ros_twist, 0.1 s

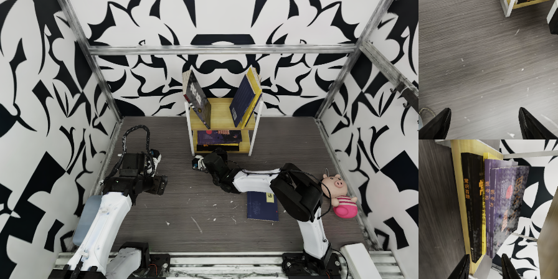R 428 16 98, 92 -3 -40, 40 3 92, 34. L 268 269 150, 53 -17 -83, -29 -96 1, 77. Camera -120 67 891, 62 -1 -78, -1 -100 0

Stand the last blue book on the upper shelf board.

right_twist: {linear: {x: -0.002, y: -0.005, z: -0.003}, angular: {x: 0.00, y: 0.00, z: 0.00}}
right_gripper: {position: 0.034}
left_twist: {linear: {x: 0.000, y: 0.000, z: 0.000}, angular: {x: 0.00, y: 0.00, z: 0.00}}
left_gripper: {position: 0.075}
